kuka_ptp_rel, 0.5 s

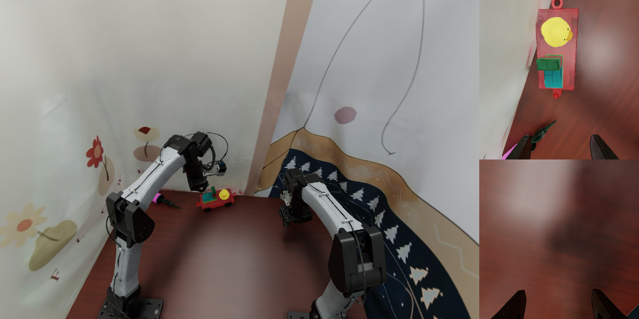R joints 15 99 81 -73 0 -4, 300 -233 121, -1 -1 -100, 32 -95 0, 58. L joints -24 122 129 -88 1 44, 397 132 198, 15 -8 -99, -92 -37 -11, 52. Camera -94 -54 865, 69 5 -72, 7 -100 1

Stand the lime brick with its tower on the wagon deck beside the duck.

R: GRIP(58.0)
L: PTP_REL {A1 0.00, A2 0.08, A3 0.10, A4 -0.07, A5 0.00, A6 0.01}
L: GRIP(52.1)
